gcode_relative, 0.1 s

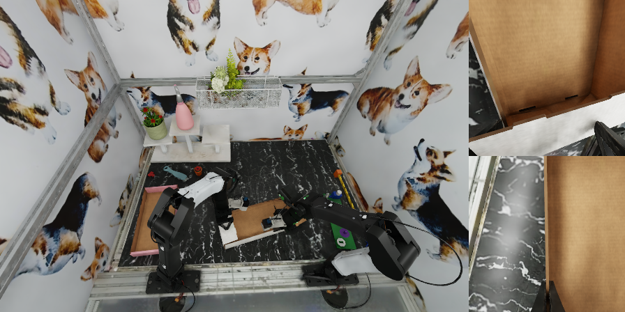R 168 -110 58, -10 43 -90, 97 24 0, 3. L 219 107 71, -29 -9 -95, -94 -16 31, 91. Camera -121 78 895, 65 -3 -76, -4 -100 0

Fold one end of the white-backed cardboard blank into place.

T1 G91 G1 X-0.1 Y0.0 Z0.6 A0.0 B0.0 C0.0 S0.0
T2 G91 G1 X2.2 Y2.7 Z-0.3 A-0.1 B-0.2 C3.6 S91.4
